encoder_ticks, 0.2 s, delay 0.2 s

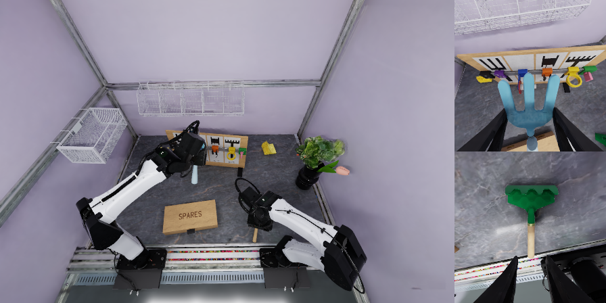R joints 42 65 41 -66 0 56, 118 -199 67, -1 0 -100, -27 -96 0, 40. L joints -43 92 96 -50 -29 -22, 363 69 293, 76 -7 -65, -15 -99 -6, 65. Camera -120 -66 886, 63 0 -77, -1 -100 -1
2521,2792,2514,1298,2050,2690,40,1555,3095,3138,1477,1722,1797,65

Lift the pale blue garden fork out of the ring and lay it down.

2521,2792,2514,1298,2050,2690,40,1635,3036,3059,1434,1827,1839,58
